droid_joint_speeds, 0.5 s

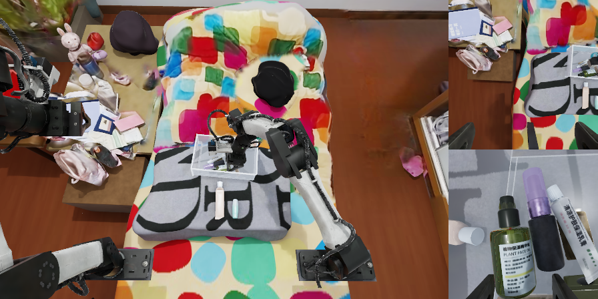R joints 29 164 121 -54 -28 -63, 369 -15 35, -32 36 -87, 94 6 -33, 53. L joints 14 77 98 -84 6 12, 273 357 493, 48 0 -88, 1 -100 1, 94. Camera -32 7 964, 45 0 -89, 0 -100 1

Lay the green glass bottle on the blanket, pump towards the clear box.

[0.00, 0.00, -0.01, 0.01, 0.00, 0.00, 0.44, 0.00, 0.00, 0.00, 0.00, 0.00, 0.00, 0.00]
